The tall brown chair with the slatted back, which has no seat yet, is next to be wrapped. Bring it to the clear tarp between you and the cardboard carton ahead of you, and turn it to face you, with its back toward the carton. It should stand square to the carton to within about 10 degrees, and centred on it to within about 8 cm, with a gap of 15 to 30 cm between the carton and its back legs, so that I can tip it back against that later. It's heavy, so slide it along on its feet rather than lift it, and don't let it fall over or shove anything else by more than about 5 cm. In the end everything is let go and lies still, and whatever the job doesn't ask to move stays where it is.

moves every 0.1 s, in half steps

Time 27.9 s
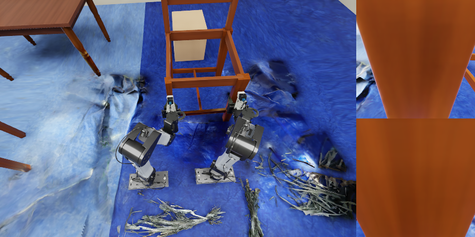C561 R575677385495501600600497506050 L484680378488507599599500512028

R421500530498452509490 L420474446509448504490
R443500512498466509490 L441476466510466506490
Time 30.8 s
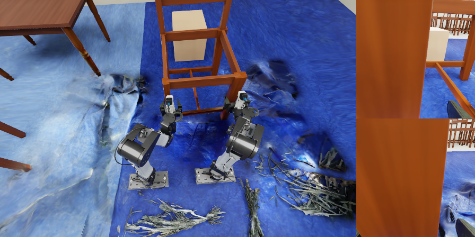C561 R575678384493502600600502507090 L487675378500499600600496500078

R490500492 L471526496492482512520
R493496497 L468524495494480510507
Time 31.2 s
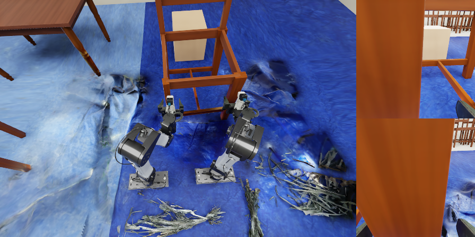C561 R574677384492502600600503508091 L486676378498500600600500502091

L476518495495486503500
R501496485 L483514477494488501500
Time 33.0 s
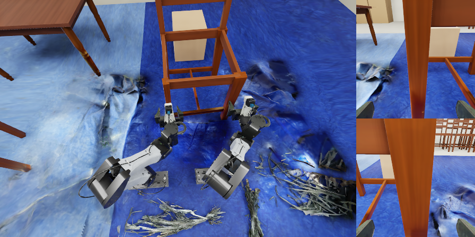C561 R574662365492502600600497508091 L484664357487505599599501513091

R505496503 L504490499
hold
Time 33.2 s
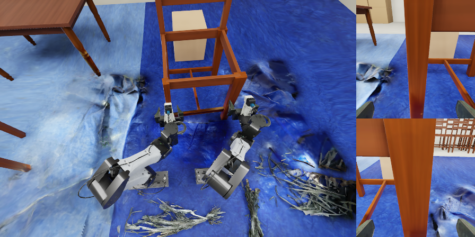C561 R575661366492501600600497508091 L484663357488505599599500512091

hold
R502504502
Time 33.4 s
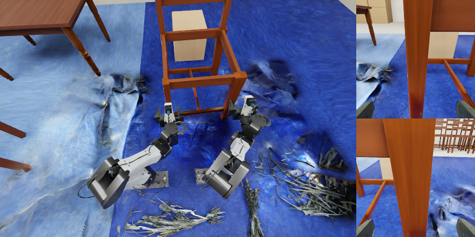C561 R575661366492501600600497508091 L485663357488505599599499512091

R500504500
R500504500
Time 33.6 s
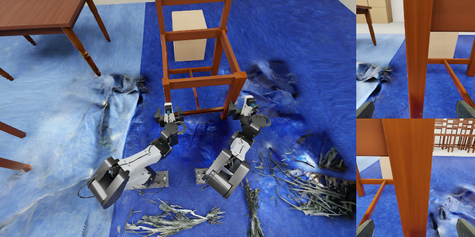C561 R575662366492502600600497508091 L485663357488505599599499512091

hold
hold
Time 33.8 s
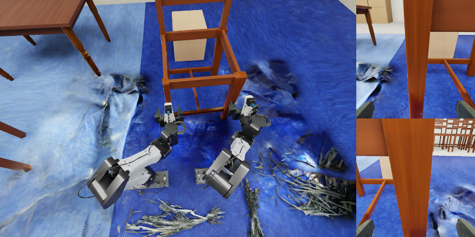C561 R575662366492502600600497508091 L485663357488505599599499512091

hold
hold
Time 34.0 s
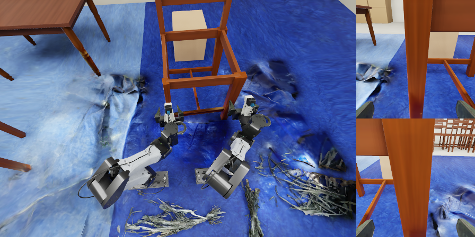C561 R575662366492502600600497508091 L485663357488505599599499512091

hold
hold
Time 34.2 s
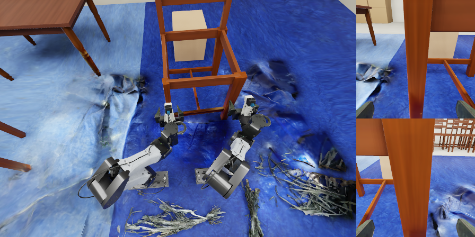C561 R575662366492502600600497508091 L485663357488505599599499512091

hold
hold
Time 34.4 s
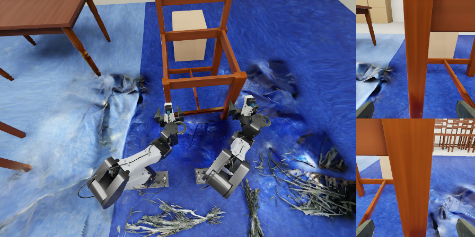C561 R575662366492502600600497508091 L485663357488505599599499512091

hold
hold
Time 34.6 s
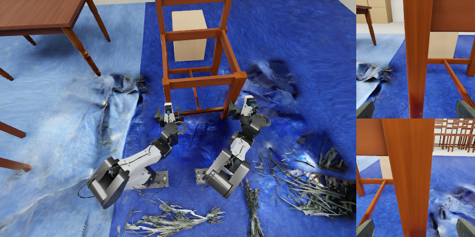C561 R575662366492502600600497508091 L485663357488505599599499512091

hold
hold
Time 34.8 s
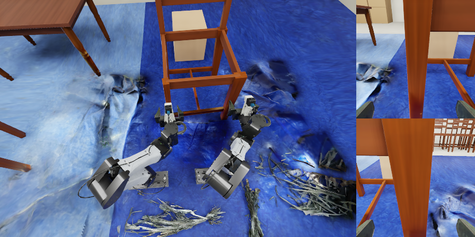C561 R575662366492502600600497508091 L485663357488505599599499512091

done
